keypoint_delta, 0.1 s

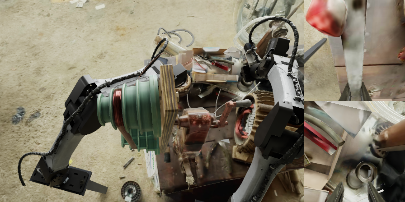R 407 698 500, 1 85 52, 96 -16 23, 38. L 36 745 343, 5 100 -7, 99 -4 15, 17. Camera 790, 0 89 46, 100 0 0

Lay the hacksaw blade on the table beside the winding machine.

R506511509505493511498495505 L502507498480500485513498491
